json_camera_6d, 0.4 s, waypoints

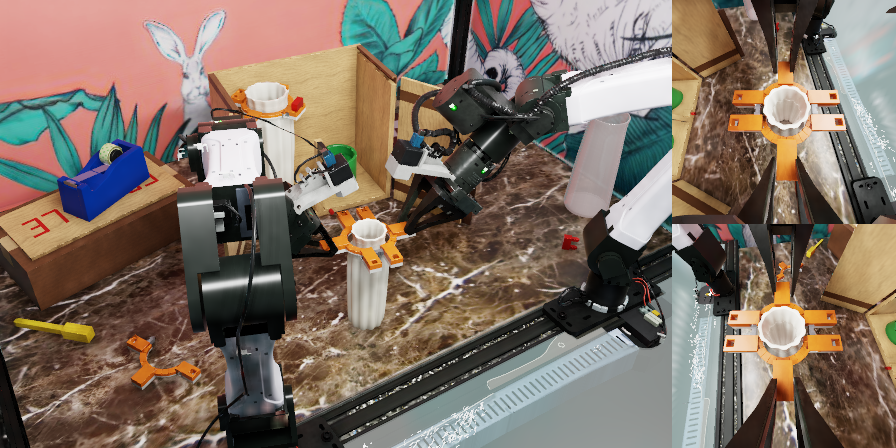R 109 -2 1012, -68 70 23, -35 -58 74, 20. L -15 28 975, 65 42 64, 35 58 -74, 20. Camera 797, 0 -78 -62
{"right": {"position": [0.109, -0.002, 1.012], "rotation": [-0.651, -0.421, -0.632, -0.345, -0.577, 0.740], "gripper": 0.020}, "left": {"position": [-0.015, 0.028, 0.975], "rotation": [0.675, -0.703, -0.226, 0.352, 0.576, -0.738], "gripper": 0.020}}

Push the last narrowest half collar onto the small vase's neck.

{"right": {"position": [0.107, -0.002, 1.011], "rotation": [-0.652, -0.416, -0.634, -0.347, -0.579, 0.737], "gripper": 0.008}, "left": {"position": [-0.013, 0.027, 0.976], "rotation": [0.674, -0.703, -0.227, 0.351, 0.575, -0.739], "gripper": 0.007}}
